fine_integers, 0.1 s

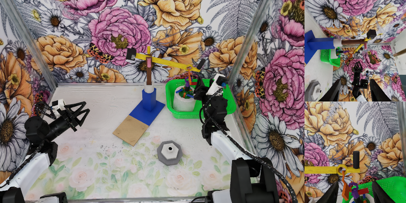R 442 -294 324, 98 -4 17, 2 -95 -30, 54. L 333 217 279, 71 -70 7, -7 3 100, 47. Camera -145 -50 876, 65 -1 -76, -2 -100 0
44232,-29351,32389,-18728,3254,-22343,5382,33336,21673,27925,14252,5686,6596,4656

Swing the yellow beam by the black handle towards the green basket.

43088,-29188,31659,-18976,3290,-22195,5488,33342,21677,27954,14239,5675,6608,4770
